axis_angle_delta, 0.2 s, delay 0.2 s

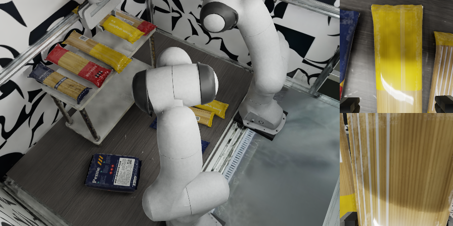R 628 -78 425, -21 -3 -98, 6 -100 1, 66. L 283 -116 69, -6 -2 -100, 28 -96 0, 77. Camera -109 516 1177, 32 -43 -84, -82 -57 -2

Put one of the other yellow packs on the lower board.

right position: 0.0 0.0 0.0; rotation: 0.20 -0.83 -0.51 0.2; gripper: 5.9
left position: -0.2 -0.7 -3.9; rotation: 0.48 -0.82 0.32 1.5; gripper: 7.8
